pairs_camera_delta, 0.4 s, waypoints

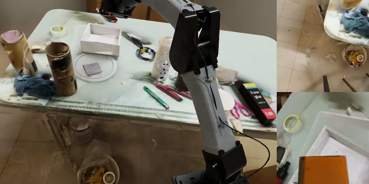R -118 -302 738, -60 -1 80, 80 -9 60, 49. L -439 -83 321, -19 21 96, 97 -10 21, 92. Camera 555, 11 -64 -76

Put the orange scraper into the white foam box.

R: position x=-27 y=+28 z=+70 rotation rx=-7.4 ry=+8.4 rz=+17.0 grip=-13 | L: position x=+0 y=+0 z=+0 rotation rx=+0.1 ry=+0.0 rz=+0.0
